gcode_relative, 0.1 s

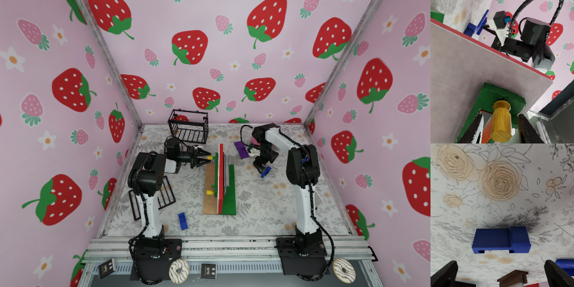R 373 -220 60, -20 -19 -96, 68 -73 0, 91. L 375 90 151, -4 -100 -1, 43 -3 90, 36. Camera -117 65 878, 62 -1 -78, -1 -100 0

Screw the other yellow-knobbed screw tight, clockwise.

T1 G91 G1 X0.0 Y0.0 Z0.0 A0.0 B0.0 C0.0 S91.6
T2 G91 G1 X-0.1 Y0.0 Z-0.5 A0.0 B0.0 C0.0 S36.4
